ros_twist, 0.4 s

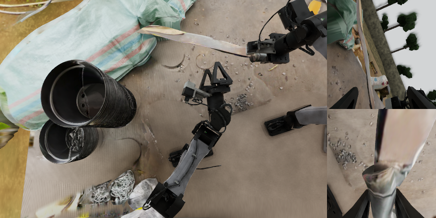R 277 -167 194, 13 28 -95, 94 -33 4, 37. L 271 52 297, 97 -24 7, -15 -32 93, 77. Camera 75 188 944, 19 10 -98, -31 -94 -16

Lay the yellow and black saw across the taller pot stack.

right_twist: {linear: {x: 0.017, y: -0.014, z: 0.003}, angular: {x: 0.02, y: -0.01, z: 0.46}}
right_gripper: {position: 0.000}
left_twist: {linear: {x: 0.000, y: 0.000, z: 0.000}, angular: {x: 0.00, y: 0.00, z: 0.00}}
left_gripper: {position: 0.076}
